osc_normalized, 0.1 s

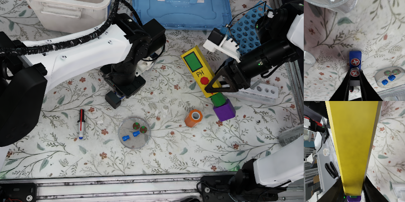R 248 -222 126, -18 68 -71, 67 -45 -60, 35. L 270 3 36, -5 5 -100, -73 -68 0, 20. Camera -1 3 694, 34 -12 -93, -4 -99 11

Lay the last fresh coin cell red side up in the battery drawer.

[0.000, 0.000, 0.000, 0.000, 0.000, 0.000, 1.00, 0.003, 0.004, -0.001, 0.000, 0.000, 0.000, 1.00]
